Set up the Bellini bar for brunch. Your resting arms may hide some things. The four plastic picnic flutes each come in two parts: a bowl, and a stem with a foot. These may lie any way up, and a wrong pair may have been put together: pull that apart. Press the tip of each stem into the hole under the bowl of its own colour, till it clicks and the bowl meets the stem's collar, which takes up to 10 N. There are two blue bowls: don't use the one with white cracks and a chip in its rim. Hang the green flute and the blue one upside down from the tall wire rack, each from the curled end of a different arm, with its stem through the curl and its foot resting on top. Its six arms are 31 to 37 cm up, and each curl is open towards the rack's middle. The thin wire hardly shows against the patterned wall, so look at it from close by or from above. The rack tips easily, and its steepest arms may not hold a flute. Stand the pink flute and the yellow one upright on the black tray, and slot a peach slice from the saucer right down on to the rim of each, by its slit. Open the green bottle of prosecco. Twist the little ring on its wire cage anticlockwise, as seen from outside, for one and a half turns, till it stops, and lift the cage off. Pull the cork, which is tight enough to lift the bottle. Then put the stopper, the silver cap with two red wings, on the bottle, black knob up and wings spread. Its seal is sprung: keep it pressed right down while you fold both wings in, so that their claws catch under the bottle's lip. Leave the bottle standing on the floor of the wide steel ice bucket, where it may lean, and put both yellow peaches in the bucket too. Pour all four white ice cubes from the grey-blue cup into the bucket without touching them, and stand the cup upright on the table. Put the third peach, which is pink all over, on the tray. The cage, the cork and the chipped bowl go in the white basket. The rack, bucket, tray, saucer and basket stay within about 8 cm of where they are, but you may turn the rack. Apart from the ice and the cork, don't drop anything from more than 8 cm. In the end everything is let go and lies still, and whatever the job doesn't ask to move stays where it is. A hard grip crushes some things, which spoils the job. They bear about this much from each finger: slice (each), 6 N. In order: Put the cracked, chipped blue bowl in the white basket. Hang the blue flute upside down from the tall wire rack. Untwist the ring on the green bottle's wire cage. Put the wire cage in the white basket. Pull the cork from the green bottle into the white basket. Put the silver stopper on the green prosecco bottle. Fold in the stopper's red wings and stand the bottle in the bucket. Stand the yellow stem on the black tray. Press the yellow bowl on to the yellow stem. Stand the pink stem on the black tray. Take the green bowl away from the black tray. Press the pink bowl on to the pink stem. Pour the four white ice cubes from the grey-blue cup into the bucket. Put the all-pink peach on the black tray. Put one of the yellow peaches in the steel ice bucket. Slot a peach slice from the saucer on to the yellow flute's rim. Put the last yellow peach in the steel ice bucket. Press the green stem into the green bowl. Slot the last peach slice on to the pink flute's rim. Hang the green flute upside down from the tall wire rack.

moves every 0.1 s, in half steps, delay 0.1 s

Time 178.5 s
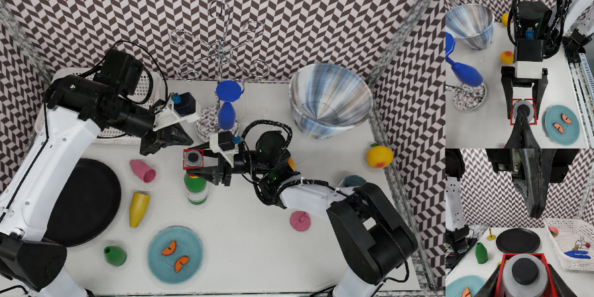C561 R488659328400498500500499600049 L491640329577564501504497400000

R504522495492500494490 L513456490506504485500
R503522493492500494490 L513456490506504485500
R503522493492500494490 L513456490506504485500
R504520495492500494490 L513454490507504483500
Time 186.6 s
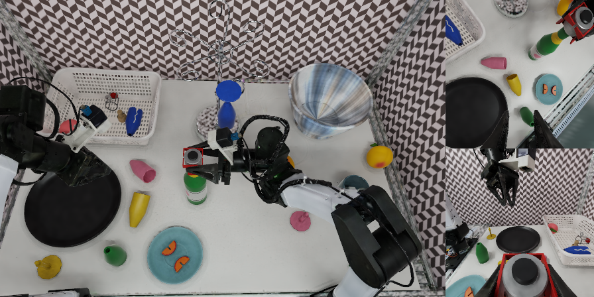C561 R488659329400502502502504600049 L441652317543587523580475446032

R504356486532496522490 L414550451473444519500
R505358487536496524490 L439540464479458515500
R506350485538496524490 L439540459477458514500
R507346483536496524490 L436542452475456513500
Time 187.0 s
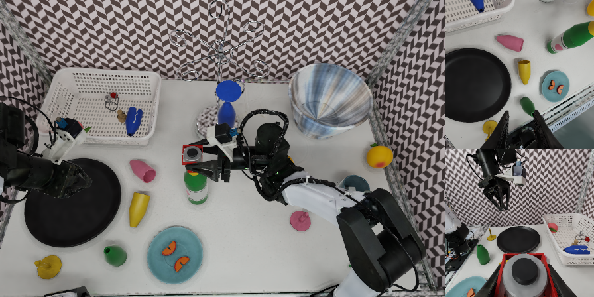C561 R487656330400503503503505600049 L432656312533591525591476466032

R506354481536496524490 L444538457478462512500
R508346482536496524490 L442538452477460514500
R508358482536496524490 L461530464480472511500
R508344482536496524490 L449536451476464512500
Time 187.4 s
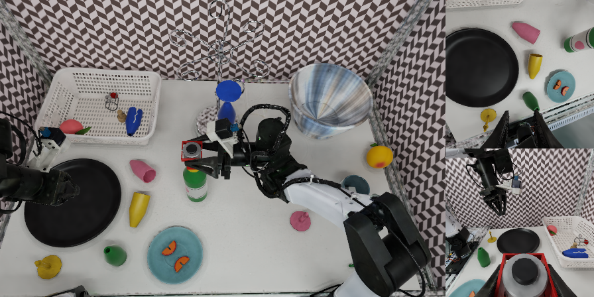C561 R487651330400503503503505600049 L424660308526594524596478484032

R508352480536496524490 L460530460479472509500
R508358480536496524490 L471526466482480508500
R509346478538496524490 L464530457481474509500
R509354478536496524490 L469528461482478508500
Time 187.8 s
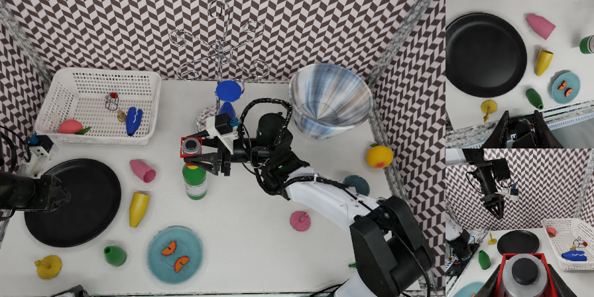C561 R487648330400503503503506600049 L420661305522595523598479495032

R509358478538496524490 L473524465484480508500
R531344478538496524490 L469526461482476508500
R531350478536496524490 L474524463482480508500
R527354477538494522490 L477524467482484506500
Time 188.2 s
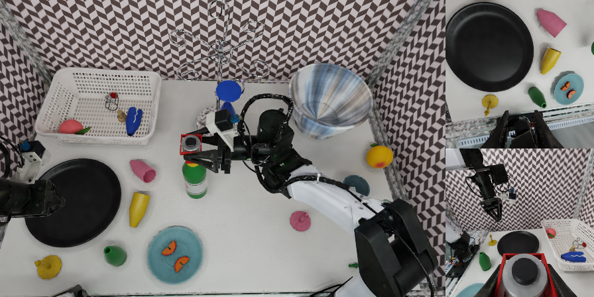C561 R488645331400503504504506600049 L416663301518596522598481506032

R520362474538494522490 L487518475485490505500
R534352471536492522490 L473524461482480508500
R532358470536492522490 L475526461482480506500
R529358471538492522490 L478524465482482506500
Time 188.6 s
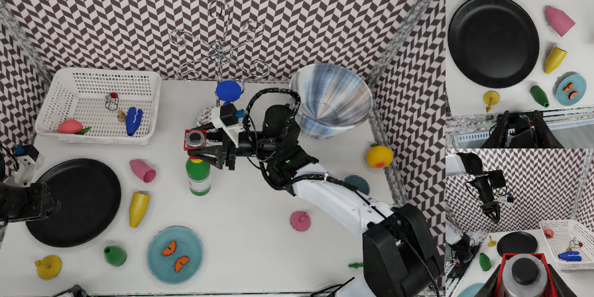C561 R491642332400504505505507600049 L414664299516597521598482511032

R526356470540492523490 L483520467482486506500
R546354473537490520490 L472526454480476507500
R546362473537490520490 L473526456480476507500
R538366472537492520490 L479524461481482505500
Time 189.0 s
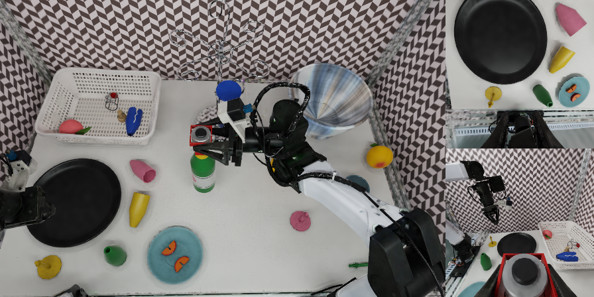C561 R495638333400503505505506600049 L411666297513597519597483519032

R546362472537490520490 L475524455481478505500
R550364469536490517490 L471526451478474506500
R541368465536488517490 L476526453479478504500
R556364474537492515490 L473528445478474506500
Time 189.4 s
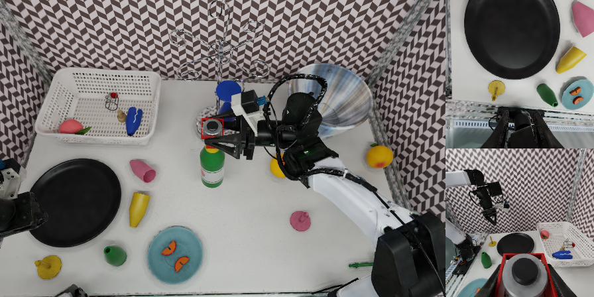C561 R501635335400502506506506600049 L408667293510598517595485528032

R568364478535490515490 L467532434475468507500
R568368478533488514490 L466532432474464506500
R578370485534490512490 L465534429474464506500
R576374484533488509490 L465538427472462506500
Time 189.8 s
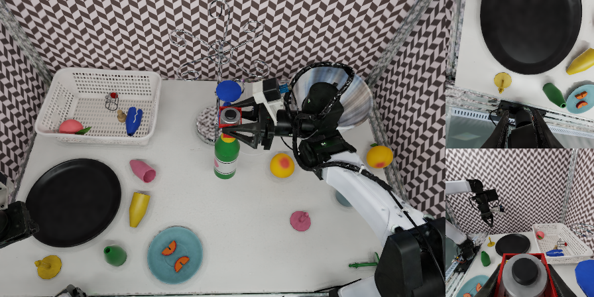C561 R511630340400500507507506600049 L403669287506599513590489542032

R565382479534486508490 L471538429474464506500
R568388487532492507490 L478548443475468507500
R570400494531496504490 L484560454477474508500
R562410497527496503490 L485562463480476507500
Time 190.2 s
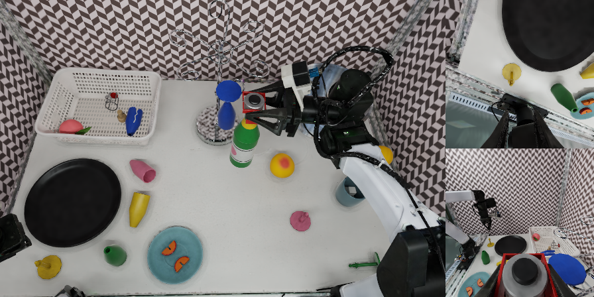C561 R522622342400498507507504600049 L400675280504600506583493556032

R566414508527508503490 L486544472484482506500
R566416512528516501490 L485522479488486508500
R559418509528518501490 L488512482491490507500
R560414516528526501490 L491512479490492504500
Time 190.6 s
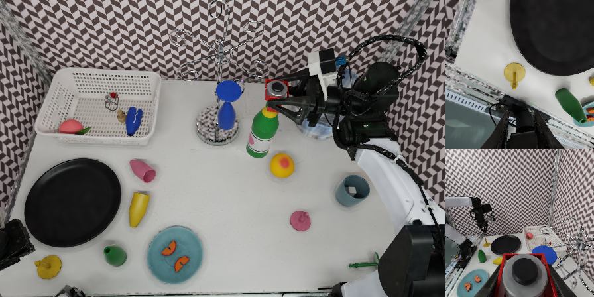C561 R533618349401498515515504599049 L399679279502600505580495560032

R562414522529530499490 L494512478488494504500
R557418519529532499490 L497512477487494501500
R561414525530536500490 L498512478487494501500
R562412528531538498490 L498512478487494501500
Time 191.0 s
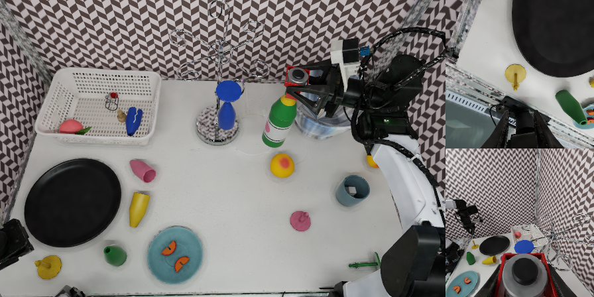C561 R543616355405498530530503595049 L399679279502600505579495561032

R555410523531534498490 L498512478487494501500
R560406527534536497490 L498512478487494501500
R560408533532538496490 L498512478487494501500
R554414531532534496490 L500512480488496502500
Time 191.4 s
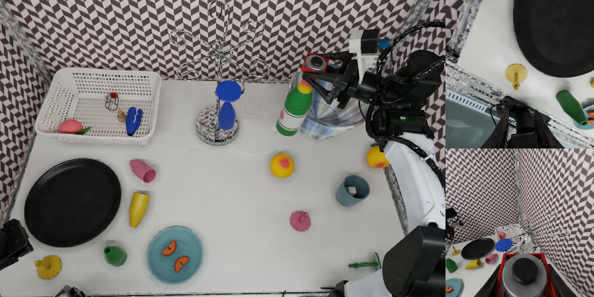C561 R553613363412499547547502588049 L399680279501600504579497562032

R558414537532536496490 L500510485491498501500
R561416541532538496490 L500506489
R555412534532534496490 L500502494
R556408536535538495490 L502502494
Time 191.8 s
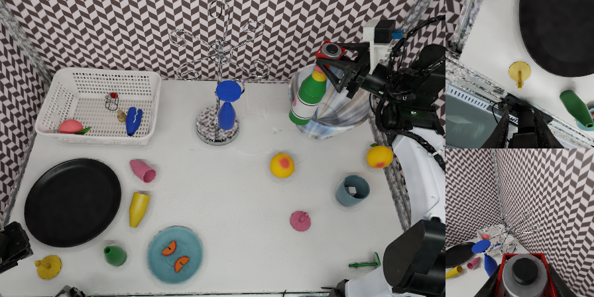C561 R562613372422500563563503578049 L398681277500600501578499562032

R557402539537538494490 L502502496
R552398532538534492490 L502502496
R554398537540536493490 L502502496
R557398539540536493490 L502502496
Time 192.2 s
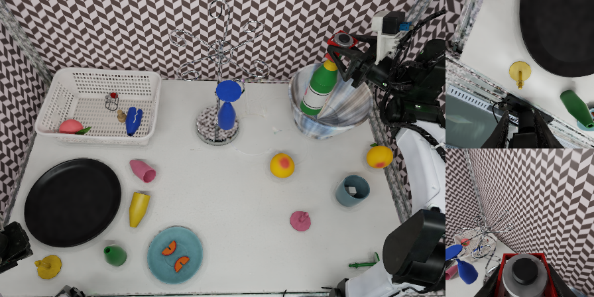C561 R571614382435502576576503565049 L398681277500600501578499562032

R549394533540532493490 L502502496
R550398536541522491490 L502502496
R549400538542514492490 L502502496
R543398531543508490490 L503502497
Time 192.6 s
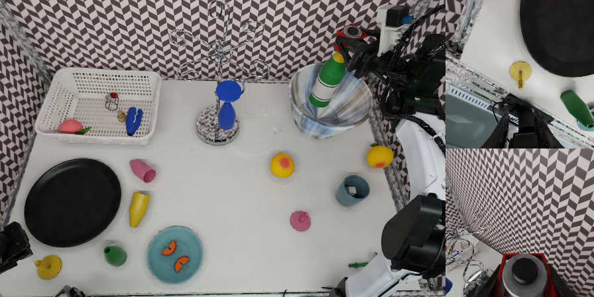C561 R579618392446503584584503554049 L398681277500600500578500562032

R538412529543504490490 L503502497
R529418525544500488490
R517410516546496489490
R506416502548496488490
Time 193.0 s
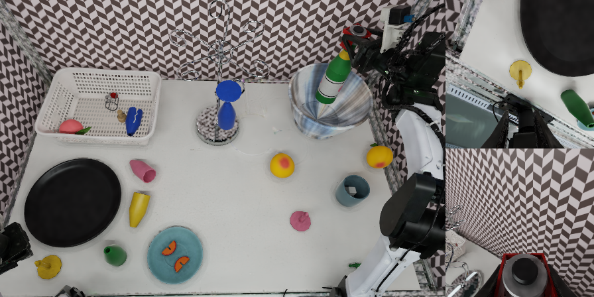C561 R587627401450506587587506549049 L398681277501600500578500562032

R495420487551494487490
R488426476554494485490
R488442476551494487490
R488450478548494488490
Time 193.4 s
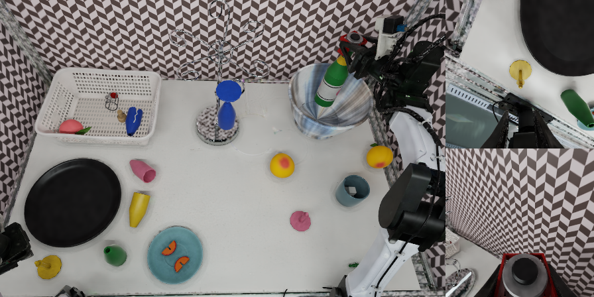C561 R588636403451506587587505549049 L399681277501600500578500562032

R489446480550494488490
R490446483551494487490
R489450485551494487490
R490456487548494488490
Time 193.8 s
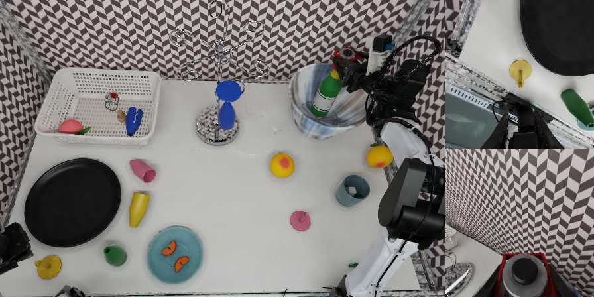C561 R588648402451506587587505549049 L399681277501600500578500562032

R490458487548494488490
R489458489548494488490
R489452489548494488490
R489430489548492488490
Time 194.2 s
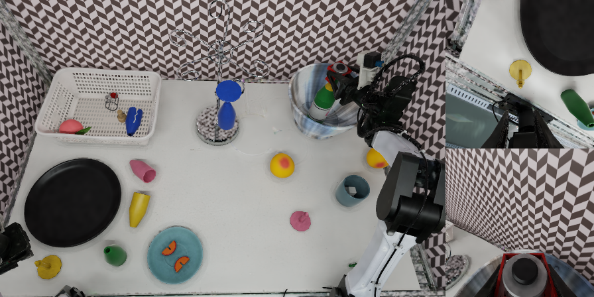C561 R588658402450504587587502550049 L399681277501600500578500562032

R490440492538494492490
R492452494528494494490
R492452492524494495490
R492464494519494495490
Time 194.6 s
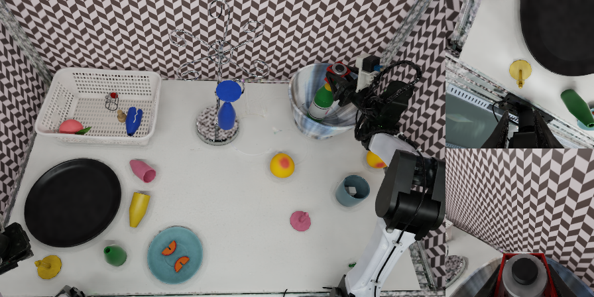C561 R588658402450500586586500550049 L399681277501600500578500562032

R493472495517496496490
R493480495514496497490
R493480495514496497490
R493486497512496498490
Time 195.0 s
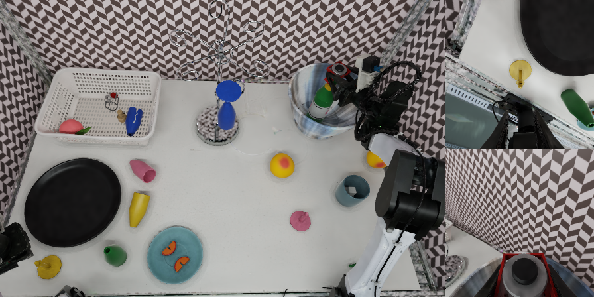C561 R588658402450500586586499550049 L399681277501600500578500562032

R494492498509496499490
R494498498507496499490
R494504498504496500490
R494506498502496501490
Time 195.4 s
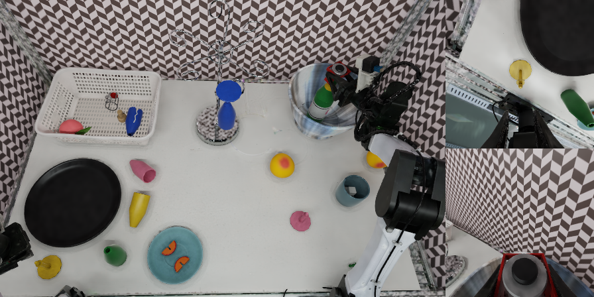C561 R588658402450499586586499550049 L399681277501600500578500562032

R494506498
R494506498
R494506498
R494506498
R494506498
R494506498
R496506498
R496506498
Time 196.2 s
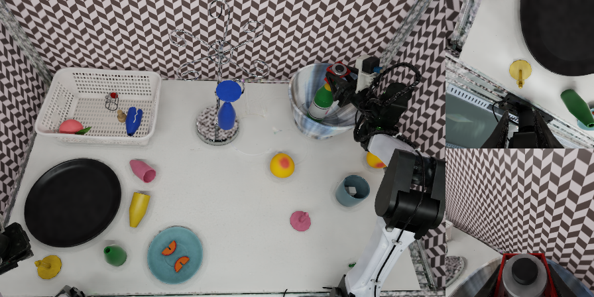C561 R588658402449498586586498551049 L399681277501600500578500563032

R496506498
R496506498
R498506499
R498506499
R496506498
R496506498
R496506498
R498506499497498501528
R498506499497498501528
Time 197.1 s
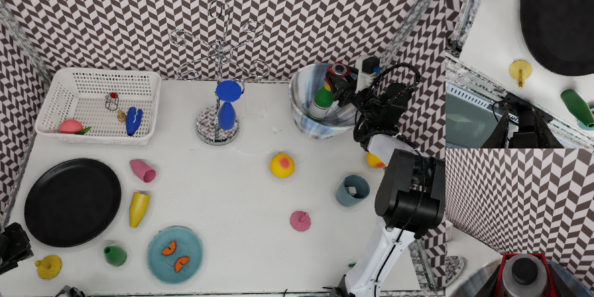C561 R587658402449498586586498551050 L399681277501600500578500563032

R498506499497498501525
hold
R500490500
R500486500
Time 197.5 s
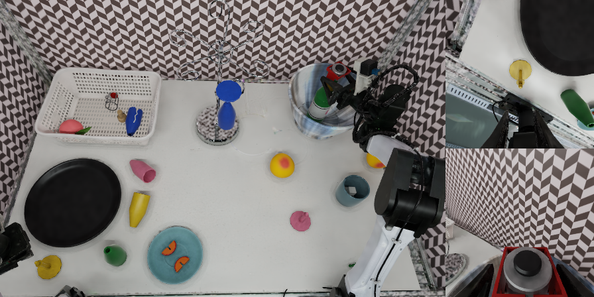C561 R587660402448499586586500552075 L399681277501600500578500563032

R511474485
R520460467
R528448449
R534428438
R527414444510500498500
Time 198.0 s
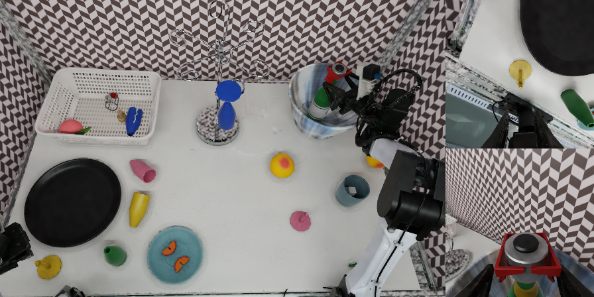C561 R591661397449502586586503551075 L399681277501600500578500563032

R520418452510498498500
R513436458507498499500
R511452463
R511458468
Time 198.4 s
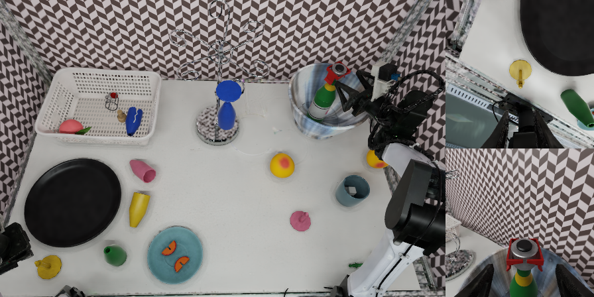C561 R594655391448500586586501552075 L399681277501600500578500563032

R510456472
R509454473
R509452473
R507452477
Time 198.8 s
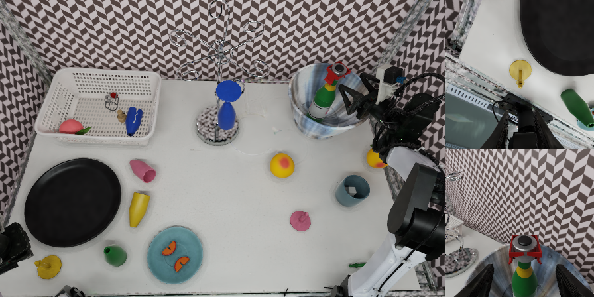C561 R595654388448501585585501552075 L399681277501600500578500563032

R504458484507500499500
R503462493508500497500
R502464494508500497500
R502464494508502497500
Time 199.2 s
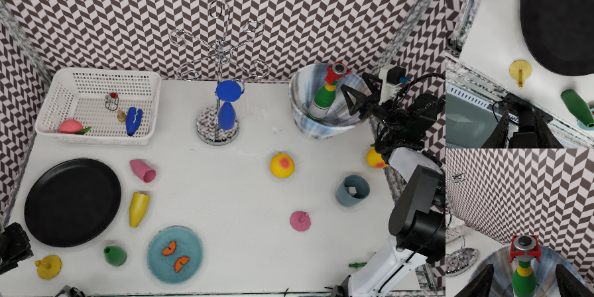C561 R596653387448500585585501552075 L399681277501600500578500563032

R502464494507502499500
R502464494508502497500
R502464494508502497500
R504464495507502499500
R502464494508502497500
R502464494508502497500
R502464494508502497500
R502464494508502497500
R502464494508502497500
R502464494507502499500
R502468496507502499500
R503476497
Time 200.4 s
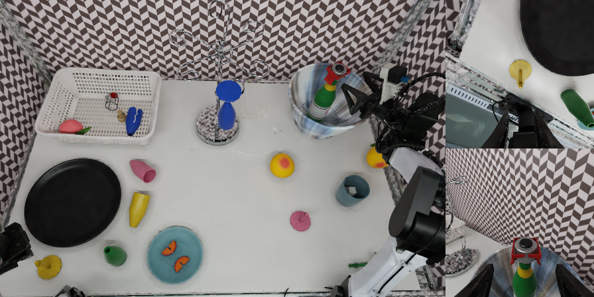C561 R595650387447499585585500553075 L399681277501600500578500563032

R504486500
R504488500
R504488500
R504488500
R504488502
R502488501
R500488500
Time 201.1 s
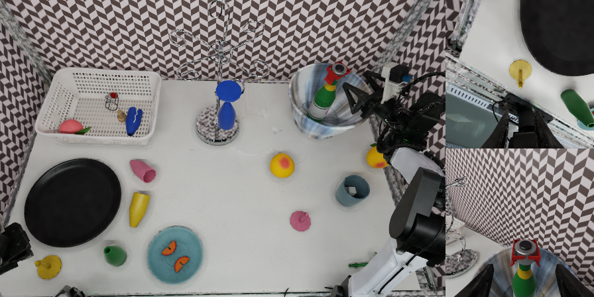C561 R596650387448499585585500552075 L399681277501600500578500563032

R500488500
R500488500
R500488500
R502488501
R500488500 L497520503
R502490501 L493538506
R502490501 L490550509
R502492501 L486550514
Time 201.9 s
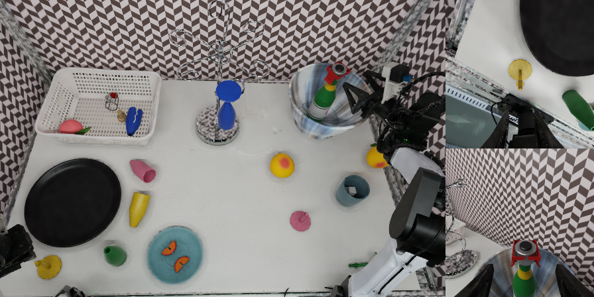C561 R596650387448499585585500552075 L399686276503600497578499563032

R501492503 L482546516505500504500
R499492502 L482544516507500505500
R502492501 L485540515507500505500
R502492501 L486536514506500507500
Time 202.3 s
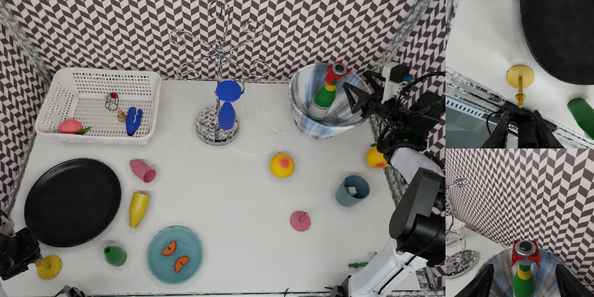C561 R596649387448499585585500552075 L399693276503600497578499563032

R499492502 L486522512504500506500
R501492503 L489512511505500504500
R502492501 L489502511505500504468
R500492500 L492502508503500503468
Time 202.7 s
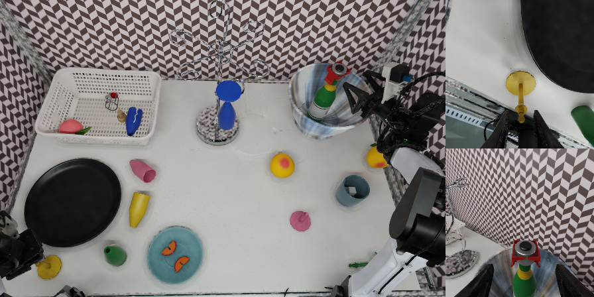C561 R596649387448499585585500552075 L398696277502600499578499563013

R500492500 L496502505501500503487
R500492500 L496502505502500501494
R501492503 L494502504502498501494
R501494503 L494502504501500503494
R501494503 L496478505
R501494503 L496456505
R501494503 L494434504
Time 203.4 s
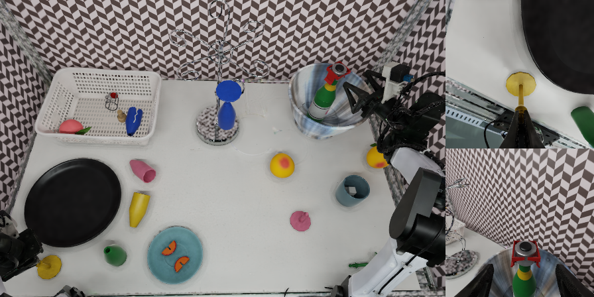C561 R596649387448499585585500552075 L398695277502600498578499563007

R501494503 L494422504
L498442499
L504468495
L505484493
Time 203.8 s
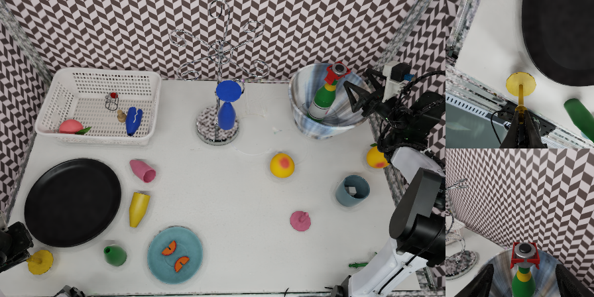C561 R596648387448498585585499552075 L397686278501600499578499563007

L502488496
L497488501
L497488503
L495488502
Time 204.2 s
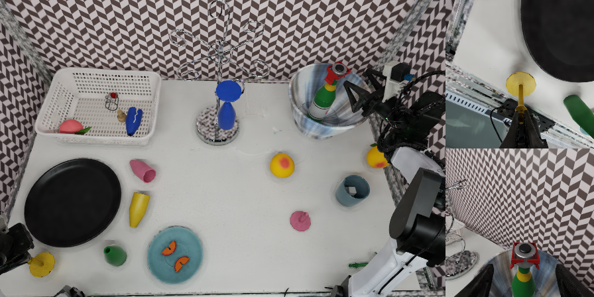C561 R596648387448498585585499552075 L398686277503600498578499563007

L495488502
L494488504
L496488505
L494488504
L494488504
L494488504
L493476532
L491462557503504503494
L488452582503504503494
L488462566
L492464562502504501494
